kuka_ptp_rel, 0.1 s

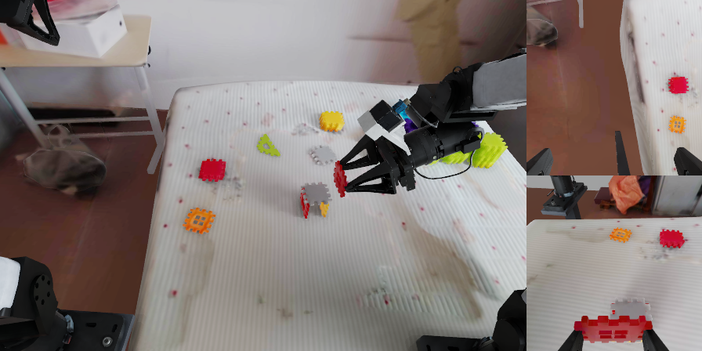R joints 9 103 60 -53 -63 -95, 255 -117 117, -18 88 -44, 98 19 -4, 47. L joints 13 77 99 -84 7 12, 276 350 321, 47 -2 -88, -3 -100 1, 94. Camera -99 22 501, 67 1 -75, 5 -100 3

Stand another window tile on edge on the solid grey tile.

R: PTP_REL {A1 0.28, A2 0.35, A3 -0.61, A4 2.28, A5 -0.23, A6 1.52}
R: GRIP(3.1)
L: GRIP(94.6)
